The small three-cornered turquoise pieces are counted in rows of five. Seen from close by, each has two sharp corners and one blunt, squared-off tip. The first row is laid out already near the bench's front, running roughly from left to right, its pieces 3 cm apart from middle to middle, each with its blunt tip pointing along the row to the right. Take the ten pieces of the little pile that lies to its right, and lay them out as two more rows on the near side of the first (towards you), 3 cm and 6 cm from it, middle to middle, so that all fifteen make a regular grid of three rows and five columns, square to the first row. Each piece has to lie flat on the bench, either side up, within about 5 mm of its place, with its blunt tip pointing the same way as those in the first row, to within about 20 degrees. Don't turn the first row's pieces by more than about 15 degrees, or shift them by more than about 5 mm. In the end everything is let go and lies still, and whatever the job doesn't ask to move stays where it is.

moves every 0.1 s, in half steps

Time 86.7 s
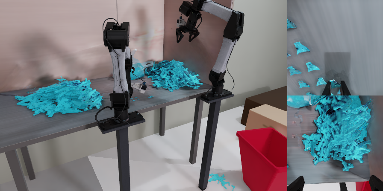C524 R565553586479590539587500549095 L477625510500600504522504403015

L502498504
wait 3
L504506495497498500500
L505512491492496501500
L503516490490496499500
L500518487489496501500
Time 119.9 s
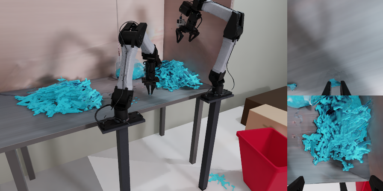C524 R565553586479590539587500549095 L509623535501600502600499506015

L466458466513618503500
L462464470514628502500
L463466479517634501500
L463466482520638501500
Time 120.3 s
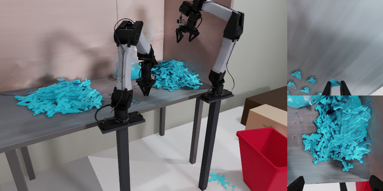C524 R565553586479590539587500549095 L503623527501600500586500449015

L466466484521636503500
L469470484521632503500
L475476492521612503500
L479484497519594503500
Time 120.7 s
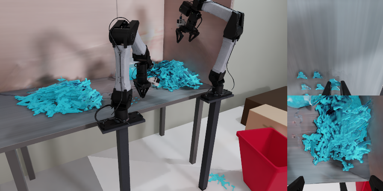C524 R565553586479590539587500549095 L499622521501600503543502410015

L486496504512564502500
L491504508506542500500
L495506509503522500500
L495512506497512500500
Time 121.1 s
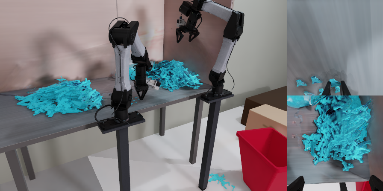C524 R565553586479590539587500549095 L497625520500600502524501403015

L495506503500506500500
L496496507
L498486512505504497500
L498484512507502495500
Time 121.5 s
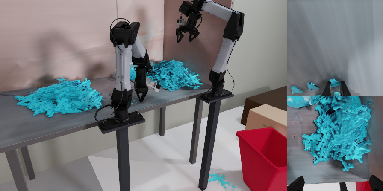C524 R565553586479590539587500549095 L497627520500600500522500402015

L498484512505502497500
L498484512505502497500
L499484510505502497500
L502484510505502497500
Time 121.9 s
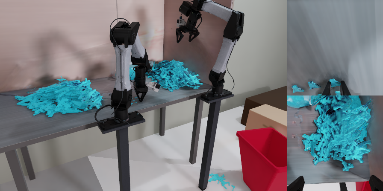C524 R565553586479590539587500549095 L497627520500600500521500402015

L503484508505500497500
L505488507
L503492505
L503496503
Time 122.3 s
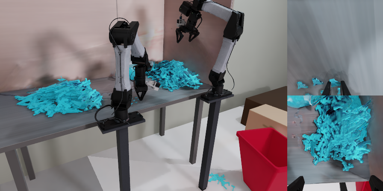C524 R565553586479590539587500549095 L497626521500600502521502402015

L503498503
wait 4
L498506496497498500500
L497512495496496502500
L495516493493496502500
L495518490492496503500
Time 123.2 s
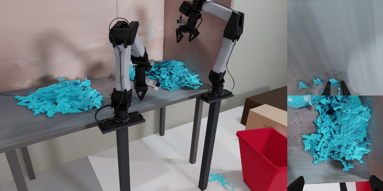C524 R565553586479590539587500549095 L497626521501600502522502402015

L495518490492496503500
L497516492493498502500
L497514495495498503500
L497512495496498502500
L497512495
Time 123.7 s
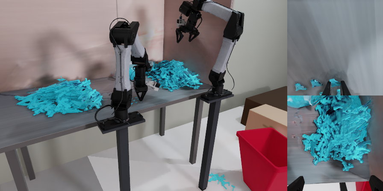C524 R565553586479590539587500549095 L497626521501600501522501402015

L497512495
L497512495
L498508496
L498504499
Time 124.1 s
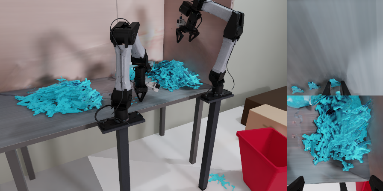C524 R565553586479590539587500549095 L497628520500600499522499403015

hold
hold
hold
L500502497
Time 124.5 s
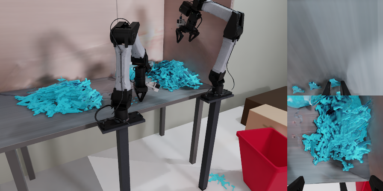C524 R565553586479590539587500549095 L497628520500600499523499403015

L498502496
L498502496
L498502496
L498502496
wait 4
L500500500499500502510
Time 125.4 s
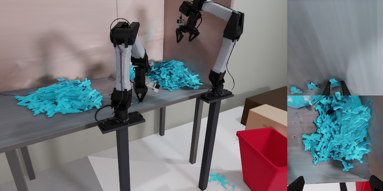C524 R565553586479590539587500549095 L496628520500600499523499403016

L500500500500500500510
L500500500500500500507
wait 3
L502482510507500498500
L506464518515500495500
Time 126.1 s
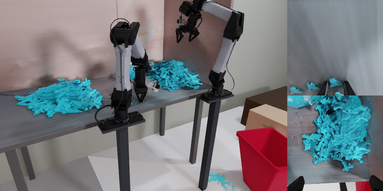C524 R565553586479590539587500549095 L496628520500600499523499403024

L504458517515496495500
L503458515515492495500
L495466506508470497540
L488472498501448496540
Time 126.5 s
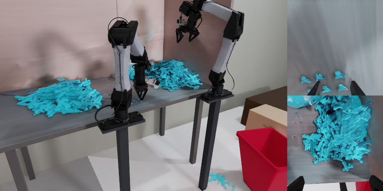C524 R565553586479590539587500549095 L496624521502600505530504405053

L478470492497414495540
L472466489497388495531
L469462487498370493521
L469460484497360495506
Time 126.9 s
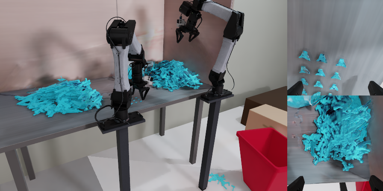C524 R565553586479590539587500549095 L491620520501600503573501432093

L467460483495354493500
L467462480494352495500
L469464481495354496500
L472462484497358497500
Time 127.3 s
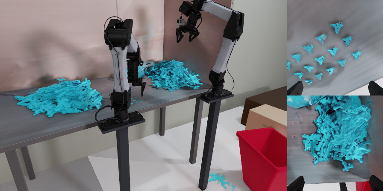C524 R565553586479590539587500549095 L485617516501600500600499497093

L476464488498380499500
L481464492498400499500
L490468499501434498500
L495470503503458500500
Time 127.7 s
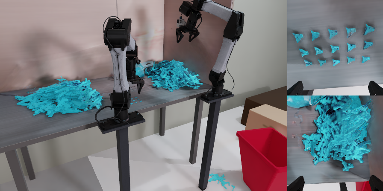C524 R565553586479590539587500549095 L482615513501600497591500542093

L499476504506478500500
L500478506506488500500
L501480508506494500500
L501480508506496500500
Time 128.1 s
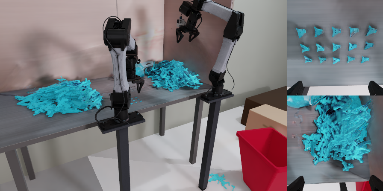C524 R565553586479590539587500549095 L482614512501600497588500548093

L501482508506498500500
L501484508506500500500
L500490506
L500496503
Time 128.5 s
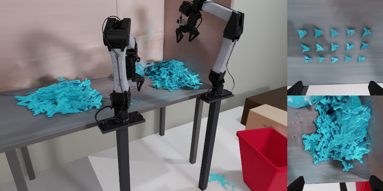C524 R565553586479590539587500549095 L482612514501600499588499548093

hold
hold
hold
hold
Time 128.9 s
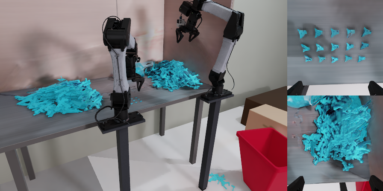C524 R565553586479590539587500549095 L482612513501600499588499548093

hold
hold
hold
hold
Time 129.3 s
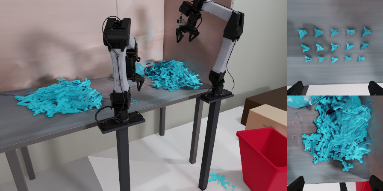C524 R565553586479590539587500549095 L482612514501600499588499548093

hold
hold
hold
hold
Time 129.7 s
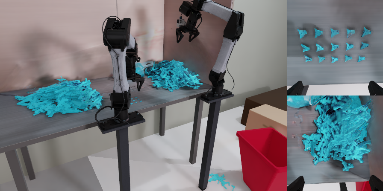C524 R565553586479590539587500549095 L482612514501600499588499548093

done
